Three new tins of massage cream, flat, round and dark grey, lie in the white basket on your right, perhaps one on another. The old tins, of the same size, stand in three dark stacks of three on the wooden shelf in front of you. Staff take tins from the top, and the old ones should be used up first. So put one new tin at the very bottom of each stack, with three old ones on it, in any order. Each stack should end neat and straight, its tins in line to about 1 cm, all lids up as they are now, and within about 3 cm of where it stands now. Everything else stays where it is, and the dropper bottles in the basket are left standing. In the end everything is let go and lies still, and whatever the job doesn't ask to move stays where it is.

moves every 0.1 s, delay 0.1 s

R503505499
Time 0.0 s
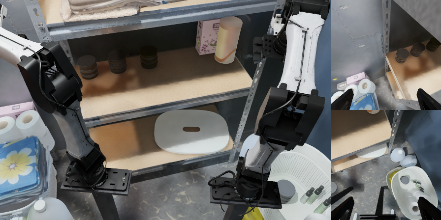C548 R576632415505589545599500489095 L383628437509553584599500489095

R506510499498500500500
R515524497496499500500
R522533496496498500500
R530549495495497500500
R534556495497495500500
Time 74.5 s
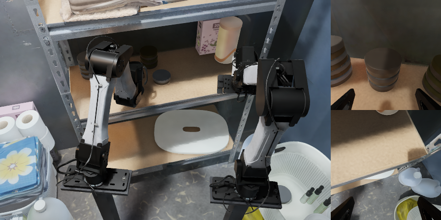C548 R563688448503578563600501494094 L451693489463516591592495539091

L486530529493503503500
L490525523493504502500
L492524519493503503500
L494525513493503502500
L495525510493503502500
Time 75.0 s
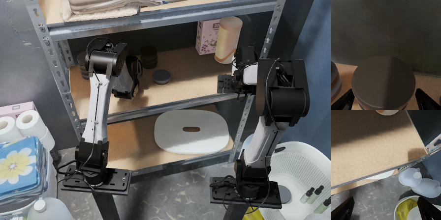C548 R563688448503578563600501494094 L447695500462516591592495539091

L496525506493503502500
L495524505494502502500
L496523502494502503500
L497522500494502503500
L498521499495502502500
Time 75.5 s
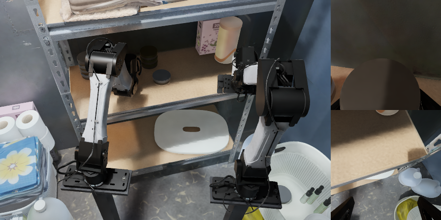C548 R563688448503578563600501494094 L447696502463518591592496538091

L498521499495502502500
L498520499495502502500
L497520499495501502500
L497517499496501502500
L499510499
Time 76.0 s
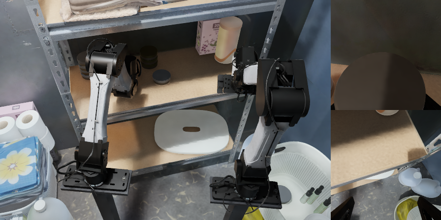C548 R563688448503578563600501494094 L446701502464521591593499537091

L500502500
hold
hold
R504503498 L500499500500500500494
R508507495500499500500 L500499500500500500494
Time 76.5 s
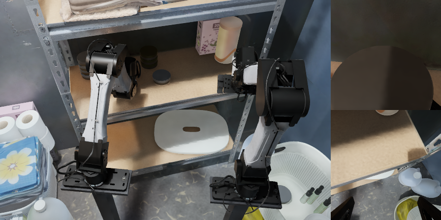C548 R564688448503578563600501493094 L446701502465521591593500536089

R520518487500497500500 L500499500500500500490
R527528480500495500500 L500499500500500500493
R537540470500494500500 L500500500500500499490
R541542468502492500500 L501500500500500499493
R543543467504492500500 L501500500500500499489
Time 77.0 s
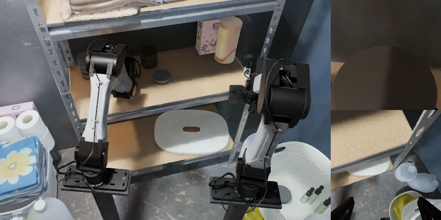C548 R579698438505579561600501490094 L446701502464521591593500536078

R543544467505492500500 L501500500500500499490
R540542466506493499500 L501500500500500500490
R540538466508494499500
R538536465509497498500 L501497500
R537536465509499497500 L500493500
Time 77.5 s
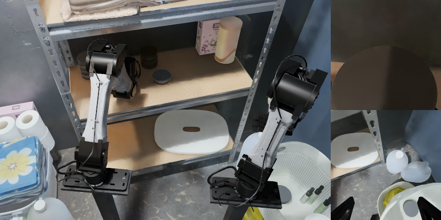C548 R600717419507579561599503485094 L446701502464521591593500536078

R534538464508500497500 L501486499
R533538464507501497500 L502480497
R531540464506503497500 L504476491501500500490
R530541465504504496500 L507471485
R528546468503505496500 L510466478504500499490
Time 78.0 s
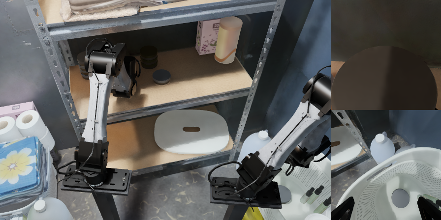C548 R616736399515578560596504471094 L446701500464525590593503536078

R525550469503505496500 L514461475506499499490
R516554477502503498500 L516451473507498499490
R508554484502501498500 L514444472509497499490
R500545495503498498500 L516436472509500499490
R493537501503496499500 L519432472509503498490
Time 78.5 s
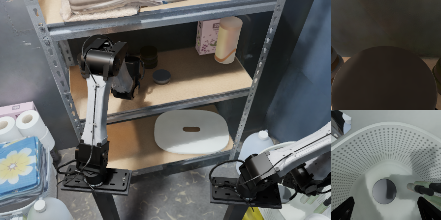C548 R627760388524578557592501461094 L452691488467526591594504533078

R490524504503496500500 L530436479507512498490
R487517504503497501500 L541441486506520498490
R486511503503497502500 L551453494504529498490
R484509502503497503500 L558463498502535499490
R483506502503497504500 L564475500502539500490
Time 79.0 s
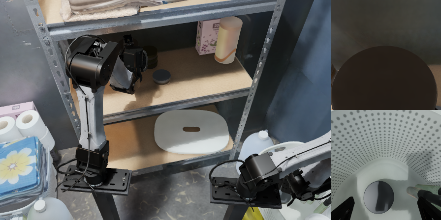C548 R629767389526577558593498462094 L467672483491523597600499510078

R482504502502497504500 L569480502502541500490
R481504501502497504500 L570489504504542500490
R481504501502498505500 L570493506507542498490
R481504501502498505500 L558506506507535498490
R482503500501498505500 L545515503508529498490
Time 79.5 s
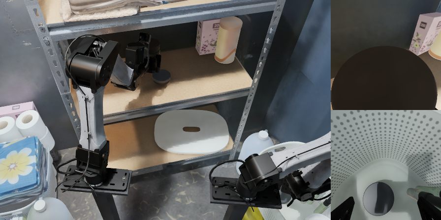C548 R627767389525576560593499463094 L488678483535529589593497464078

R487502500501498503500 L530506502510519498490
R493501500 L520493504512512497490
R497501500 L512478507515507497490
L508473508515504497490
L506472508514503497490
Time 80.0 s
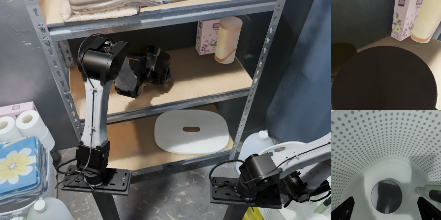C548 R624768389522576561594501465094 L495689482548531582587495451078

L505474507512502498490
L504474507511502498490
L504475506511501498490
L504476506511501498490
L504476506511501498490
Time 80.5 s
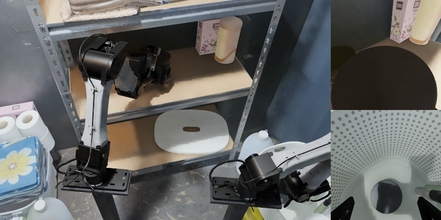C548 R624768389522576561594501465094 L495688482549529582586495450078

L503478506509501498490
L503483505507501498490
L502488503505501499490
L501493501
hold
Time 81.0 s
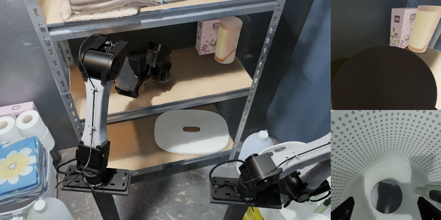C548 R624768389522576561594501465094 L496682484551521584586498449078

hold
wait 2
L500506499
L500511499
L499522499
L499531499
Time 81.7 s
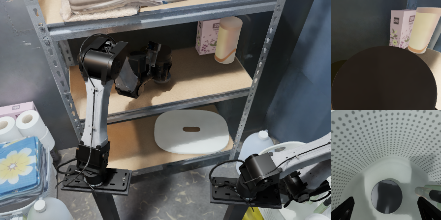C548 R624768389522576561594501465094 L496684484551520584586498448078

L499533498
L499528498
L499517498500500500490
L499512499
L499508499
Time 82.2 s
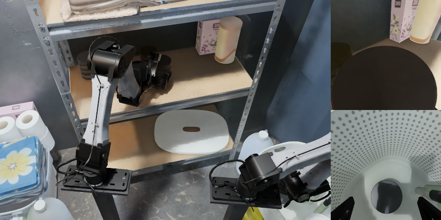C548 R624768389522576561594501465094 L496695483551522583586498448078

L499509499
L499508499
L499507499
L499507499
L499507499
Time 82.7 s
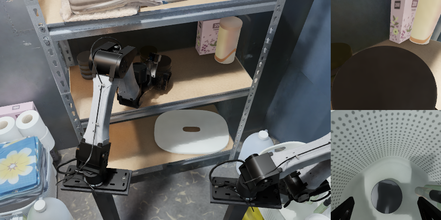C548 R624768389522576561594501465094 L496695483551520584586498448078

R500504500 L499507499497499501506
R500509500 L499507499
R501521499 L499508499
R502533499 L499508499
R503538499 L499508499497499501508
R503537499 L499508499
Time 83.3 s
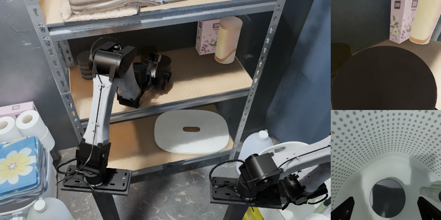C548 R623777389520577561594503465094 L496695483551520584586498448078

R504530500 L499508499497500501514
R505524500 L499507499498500501508
R505517501 L498511497498500500512
R505514501 L498514496499500500506
R504509500 L499516496500500500505
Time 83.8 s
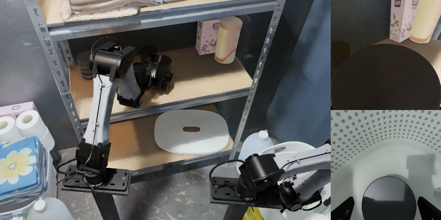C548 R624787389521577561594503465094 L496698483551522583586498448094

R503507500 L499514498
R502504500 L500505499
R503502500 L500497501503500499500
R503501500 L500497500
R503501500 L500497500
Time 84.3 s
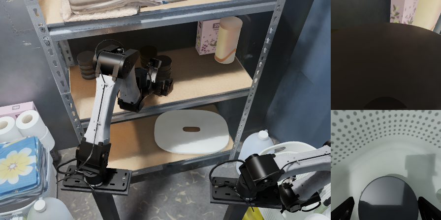C548 R624788389521577561594502465094 L496702483551523583586498448094

R502501500 L500497500
L500497500
L500497500
L500498500
L500498500
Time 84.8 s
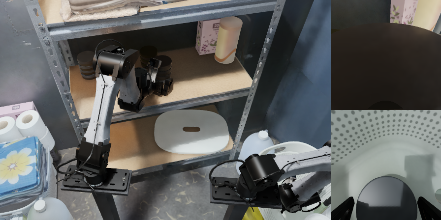C548 R624789389522576561594501465094 L496702483551522583586499448094

hold
hold
hold
hold
hold
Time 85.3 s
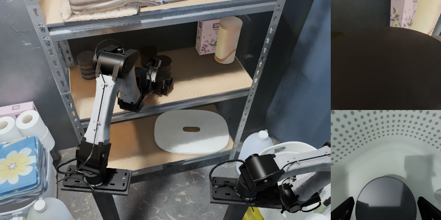C548 R624789389522576561594501465094 L496701483551521583586498448094

R500500500500500501490 L499501499500500500492
R500500500500500501490 L500501499500500500492
R499500500500500501486 L500501499499500500489
R499500500500500501491 L500502499499500500494
R498500501500500501486 L500502499499500500490
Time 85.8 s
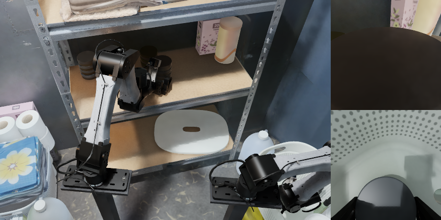C548 R625789389522576561594501465078 L496701483550521584586498449082

R498500501500500501489 L500502499499500500493
R499500500500500501489 L500502499499500500489
R499500500500500501490 L500502499499500500489
R499497500 L500502499499500500489
R499494500 L500502499
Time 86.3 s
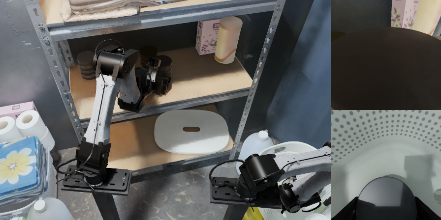C548 R624789389522576561594501465078 L496701483550521584586498449079

R499484500 L500498499
R499474501 L500493499
R505457502 L500481499
R513444504501500496490 L500469499
R516432505501500494490 L498449496500498500490
R514427506501500495490 L497431496503496499490
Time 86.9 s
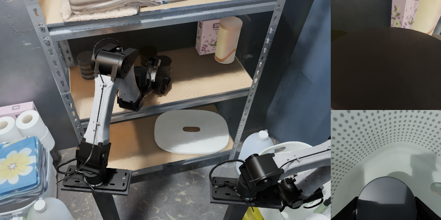C548 R621774388519578560593505465078 L495700481550527582586497449079

R506427509501499496490 L490420489507488499490
R499429512501499497490 L483418483509480499490
R489433519500497499490 L468435480507471499490
R481437524500496500490 L453449484505464499490
R476442529499495500490 L435465500505459500490
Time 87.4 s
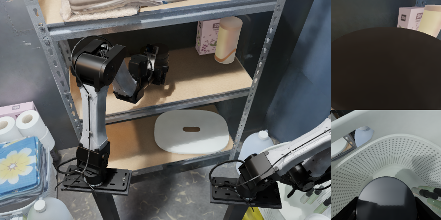C548 R619745393519576562595502469078 L490678473533525591594498467079

R472447531499495500490 L423475511505457500490
R467452534498494501490 L421484519506457500490
R465455536498493501490 L420489522507458500490
R463458539498493501490 L432500524508462499490
R460461540498493501490 L443510522508466499490
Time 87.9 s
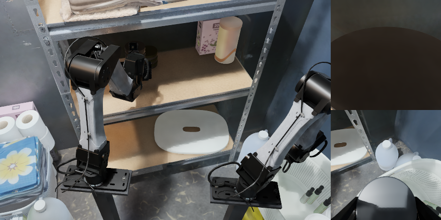C548 R605724410509575565599500485078 L464682479485528595599503514079

R456465540497492502490 L461510516509475499490
R456466542497492501490 L474504512512483499490
R458462545498494500490 L485489510514489498490
R459459547499495499490 L490478512515492497490
R457457545499498499490 L493470512515494497490
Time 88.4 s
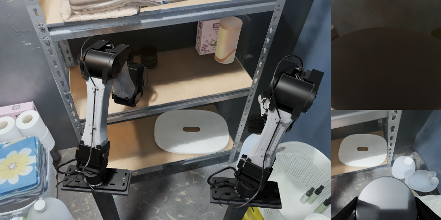C548 R584710428495577564600503505078 L455696480468531590595507532079

R457456544499500499490 L494468512514495498490
R455455542500502498490 L494470511512496498490
R456454541501504498490 L494473510511496499490
R462456536501506498490 L494475510510496499490
R468458532502507498490 L495475510510496499490
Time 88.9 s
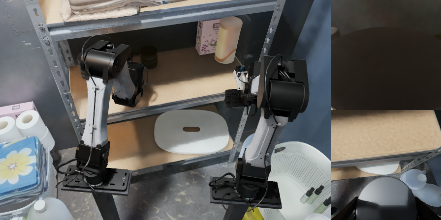C548 R563696446489578561599503514078 L455694481467527591594504533079

R481467524502508498490 L495478508509496499490
R489476517502508498490 L497484504506497499490
R498486511502507498490 L498491501503499500490
R502489509503505498490 L499496500
R503490510504504498490 L500497500
